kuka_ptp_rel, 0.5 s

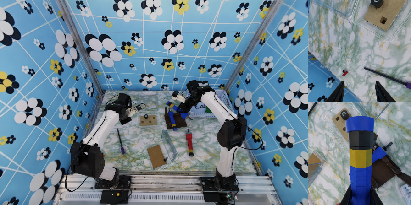R joints 18 115 111 -71 -27 -35, 397 -93 188, 9 49 -87, 85 -49 -19, 26. L joints -12 84 73 -54 -9 51, 345 263 176, 42 8 -90, -78 -48 -41, 45. Camera -124 65 896, 64 1 -77, 1 -100 0

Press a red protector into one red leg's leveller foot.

R: PTP_REL {A1 0.79, A2 2.40, A3 3.49, A4 -1.62, A5 6.61, A6 11.39}
R: GRIP(0.4)
L: PTP_REL {A1 9.76, A2 5.15, A3 0.47, A4 1.88, A5 4.57, A6 -4.21}
L: GRIP(45.7)
